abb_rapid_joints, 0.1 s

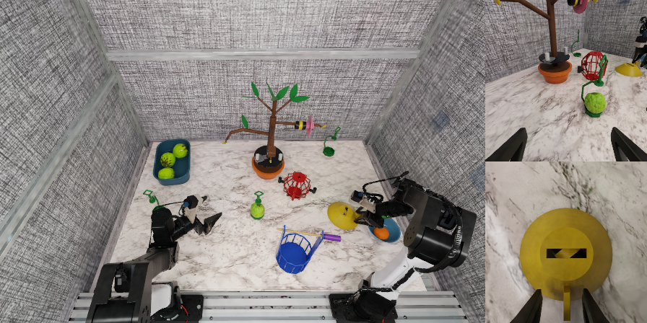R joints -30 102 61 -49 -30 -93, 299 -377 41, 24 44 -86, 89 -46 1, 41. L joints 3 71 9 50 50 9, 286 187 149, 66 -74 -13, -75 -67 0, 83. Camera -123 70 887, 64 0 -77, 0 -100 -1
T_ROB_R: MoveAbsJ [-29.6,102.4,60.6,-49.1,-30.4,-92.7], vmax, fine, tool0;
T_ROB_R: g_MoveTo 41.2;
T_ROB_L: MoveAbsJ [2.6,70.8,9.2,50.2,50.0,8.7], vmax, fine, tool0;
T_ROB_L: g_MoveTo 82.6;

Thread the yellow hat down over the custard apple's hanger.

T_ROB_R: MoveAbsJ [-29.6,102.5,60.3,-48.1,-30.7,-92.8], vmax, fine, tool0;
T_ROB_R: g_MoveTo 41.0;
T_ROB_L: g_MoveTo 82.1;
